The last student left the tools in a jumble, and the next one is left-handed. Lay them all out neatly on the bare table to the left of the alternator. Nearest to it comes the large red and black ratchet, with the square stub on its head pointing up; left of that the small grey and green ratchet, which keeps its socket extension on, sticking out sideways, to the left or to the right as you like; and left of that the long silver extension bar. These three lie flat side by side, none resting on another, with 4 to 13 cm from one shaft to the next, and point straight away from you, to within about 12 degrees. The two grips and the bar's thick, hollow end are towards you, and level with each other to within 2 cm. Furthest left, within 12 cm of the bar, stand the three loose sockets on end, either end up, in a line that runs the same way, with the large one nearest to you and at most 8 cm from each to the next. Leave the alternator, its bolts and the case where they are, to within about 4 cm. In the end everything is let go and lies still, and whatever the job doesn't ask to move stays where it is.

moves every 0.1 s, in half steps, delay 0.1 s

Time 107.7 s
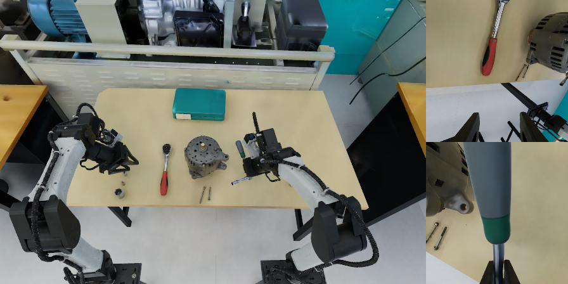C556 R533709362463586535588521542010 L438693355557581512575442531039

R423374524568456535491 L585494522474476463500
R425372522568456537491 L579484520470478463500
R425370520568454537491 L575474517470480463500
R423366520570454537491 L571462517468484465500
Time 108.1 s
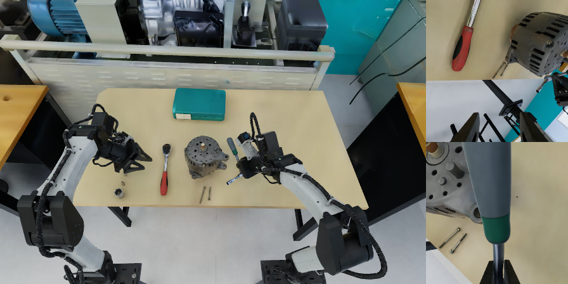C556 R525704362448575541578522559010 L449693356567573508562438548039

R423362518570452537491 L567450519470486465500
R421362516572452537491 L563444515468488465500
R423362514572452537491 L560446505464488466500
R420366512574452537491 L558446497458490466500
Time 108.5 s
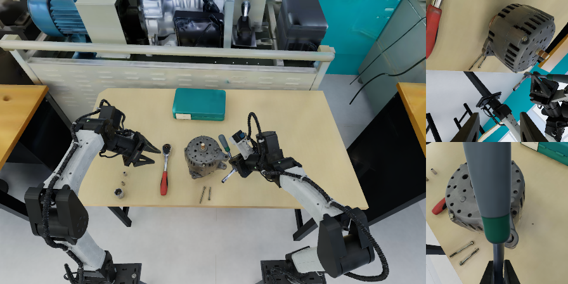C556 R518699363435563542566519573010 L456687360576565506551435557039

R420372510574450537491 L556446493456492468500
R418382510574450535491 L552444494454494468500
R418394508572450533491 L548442492452494468500
R418402502570452531491 L548442492451494470500
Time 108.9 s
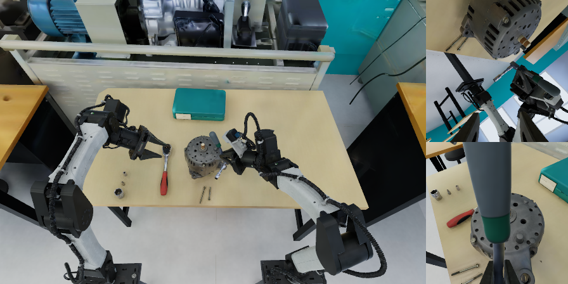C556 R509692365421546540549510587010 L462679362584555500540439568039

R418404496572452531491 L546442490451494472500
R421404490572454533491 L545446488451496474500
R427406487570458531491 L543454486451496478500
R441406485563466529491 L537464486457498482500
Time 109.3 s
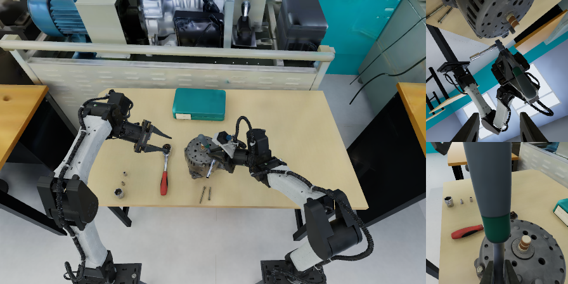C556 R497690365410531530530496595010 L468670363590544494530449580039

R451408482557470527491 L537478486461498488500
R459410482553476526491 L537488486468498492500
R463418482547478524491 L535494488472500493500
R467424482543480522491 L534496492478500493500
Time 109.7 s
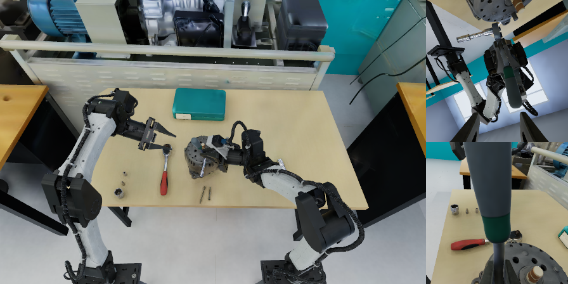C556 R491688364405521524522485597010 L473668361591541490528459587039

R471428483541482520491 L530496497482500493500
R473428483539484520491 L530498499484500495500
R475428483539484518491 L532500500486500495500
R479430483537486518491 L528500501488500495500
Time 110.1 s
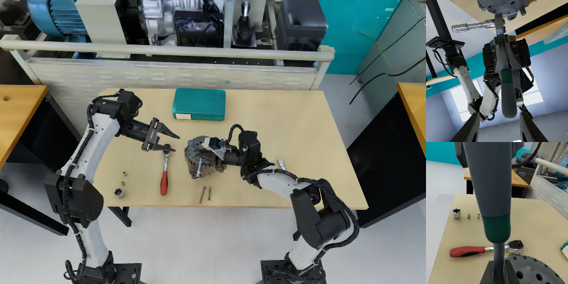C556 R488687363404517521518481596010 L475668360591540488527465590039

R483432485535488516491 L522500501492500494500
R487434489531490515491 L516500501492500494500
R491436488529490515491 L512502499494502494500
R491438488529492513491 L512502497494502494500
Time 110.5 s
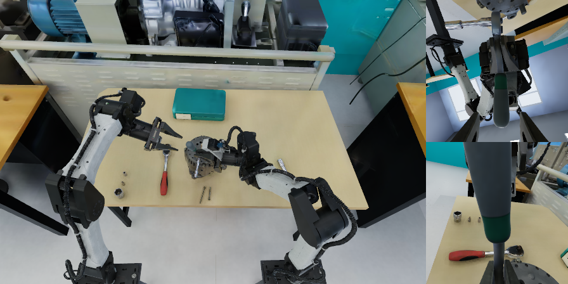C556 R487686363403515520516478596010 L476668360591540488527467590039

R492438490527492513491 L512502497494502494500
R494438490527492513491 L512502497494502494500
R494440490525492513491 L508504500496502496500
R496446494523496511491 L504504502
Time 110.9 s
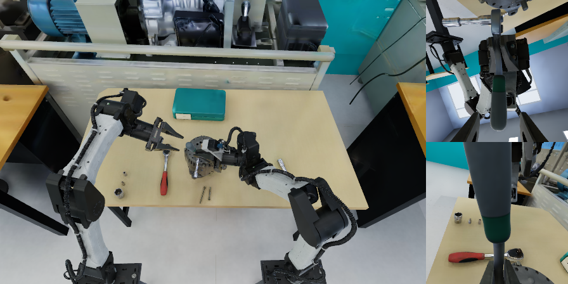C556 R487685362403513518515475596010 L478668360592538487527467591039

R498454496516498509491 L500506502
R500462498512500507491
R500470500508500506491
R502476500506500504491
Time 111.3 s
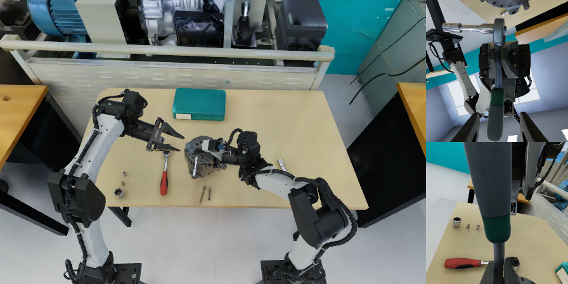C556 R486681362402509517514469594010 L478668360592537486527468591039

R500484502
R500492504
R500496504
R500498504
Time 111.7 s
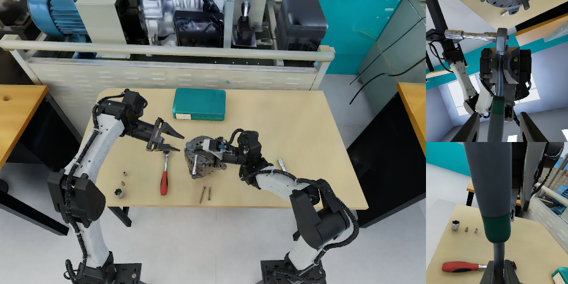C556 R486679361402507517514467593010 L478668360592537486527468591039

hold
hold
R500504502
R502504502
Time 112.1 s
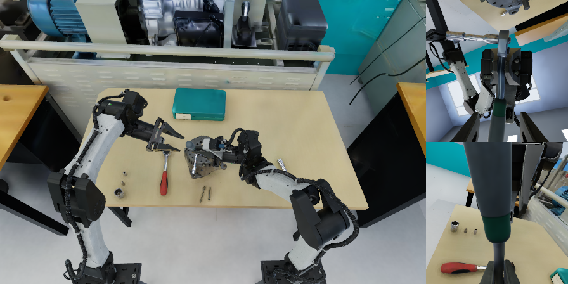C556 R486678362402506517514467593010 L478668360592537486527468591039

R502504502
R502506502
R500504502
R500504500
R500504500
R500504502 L518508497
R500504502 L532514497
R500504500 L536510494
L536494494506498500500
L530484497510496500500
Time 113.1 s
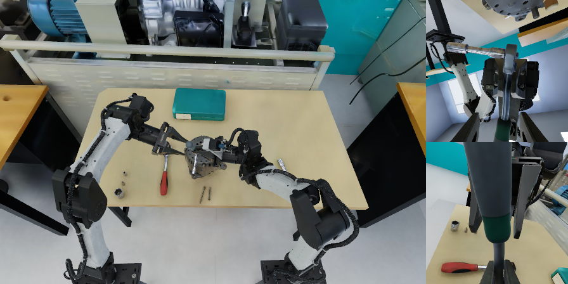C556 R486679361402507517514467593010 L483674359592536483528472592039

L524478495510494500500
L520470493512496501500
L518466495514496501500
L516470495512496501500
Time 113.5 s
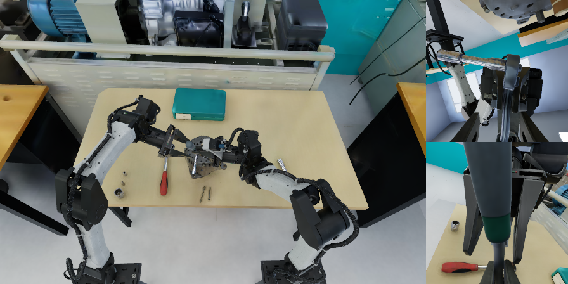C556 R486679361402507517514467593010 L486676359592536483527473592039

L510472494512496501500
L510472492512496501500
L512470491512496501500
L510468492512496501500
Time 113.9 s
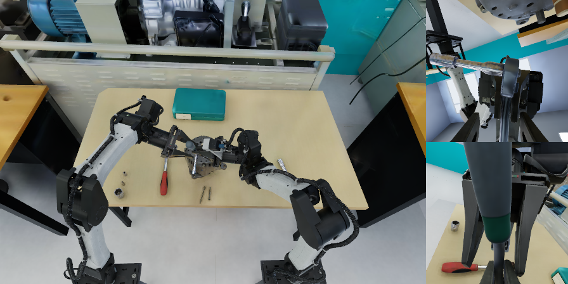C556 R486679361402507517514467593010 L489678359592536484527473592039

L506466492512496501500
L502466492512498501500
L500468492510498502500
L500466492512498501500
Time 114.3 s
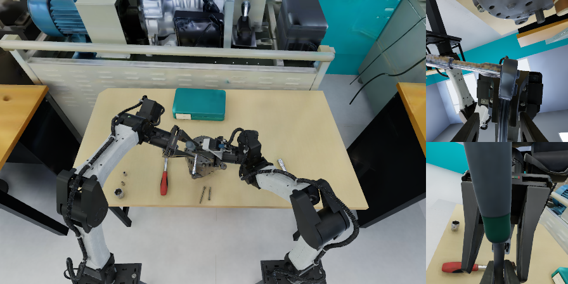C556 R486679361402507517514467594010 L489678359592536484527473592039

L500468492510498502500
L500468492510498502462
L500476494508498500462
R502502504 L502484492502500498476
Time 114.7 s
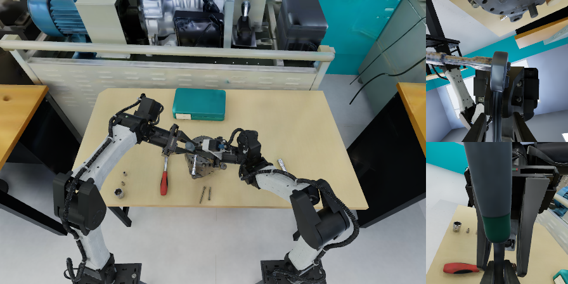C556 R485678361401506515512467594010 L489675359592538487526468591025

R500506504 L502488492500500498476
R500508504 L502490494500502498476
R500508504 L502490494
R500508504 L502492494
R500508504 L502492494
R500508504 L502492494
R500508504 L502492494
R500508504 L502492496
R500508504 L502492496
R500508504 L502492496
R500508504 L502492496
R500508504 L502492496
R500508504 L502492496
R500508504 L502492496
R500508504 L502492496500500498514
R500508504 L502492496500500498510
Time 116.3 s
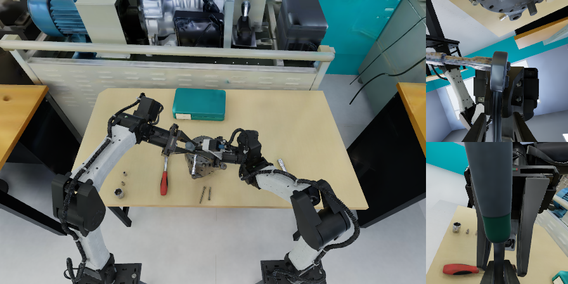C556 R485678360401506515512466593010 L489675359592538488526468591026

R500508504 L502492496500500498508
R500502494 L496510510
R499494488500492502491 L491530524496494506500
R499492486502492502491 L491536524494494508500
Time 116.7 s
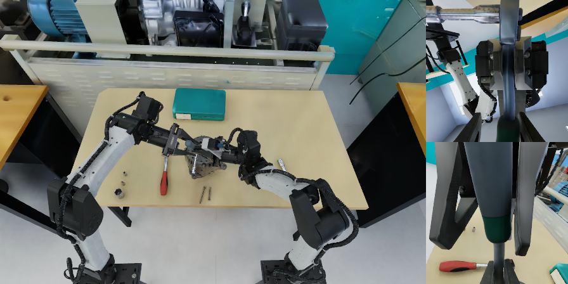C556 R486679363402508520516468593010 L491669355593535485527465590035

R499492488502494502491 L495536522494494508500
R499492488502494502491 L493532520494496508500
R499492488502494502491 L491524516496496506500
R500494490 L491516512498496506500
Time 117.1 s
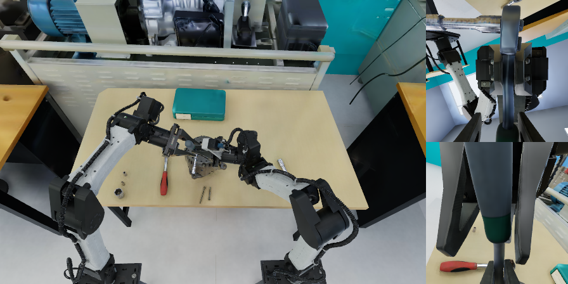C556 R486679362402508518515468594010 L491671357592535485527468591035

R500494494 L492508508
R500494496 L494506506
R500494498 L494506508
R500494498 L494506508502498504465
